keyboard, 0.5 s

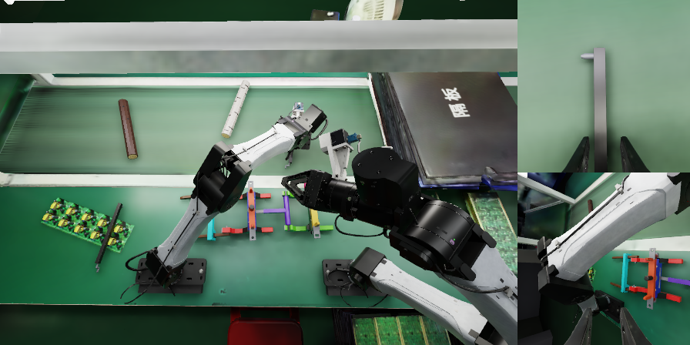R 59 450 162, -73 53 43, 63 77 10, 28. L 117 753 444, 8 87 49, 99 -1 -14, 30. Camera 773, -1 92 38, 100 2 0

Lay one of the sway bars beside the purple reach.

R> f1 L> d1
